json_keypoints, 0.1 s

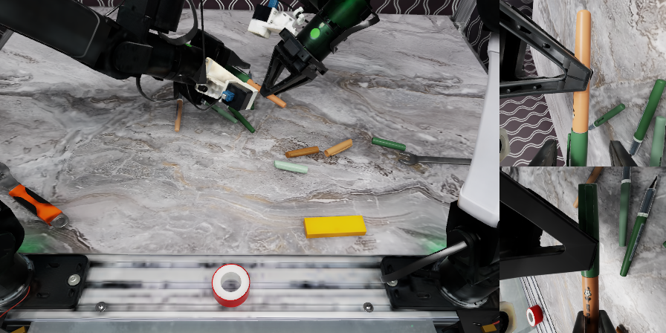R 293 -50 99, -25 66 -71, 59 -47 -65, 10. L 322 5 101, 44 -72 -54, -40 38 -83, 43. Camera -195 -3 489, 64 -3 -77, -1 -100 3
{"right": {"points": [323.5, -129.6, 184.1, 284.1, -43.3, 109.2, 301.9, -57.3, 89.6]}, "left": {"points": [269.6, 91.2, 166.5, 309.5, 17.4, 75.2, 334.9, -6.7, 127.3]}}

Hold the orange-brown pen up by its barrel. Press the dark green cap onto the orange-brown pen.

{"right": {"points": [318.8, -131.5, 183.9, 279.3, -49.3, 105.3, 290.7, -58.9, 92.0]}, "left": {"points": [271.8, 94.1, 167.6, 312.3, 21.3, 75.4, 338.2, -3.5, 128.8]}}
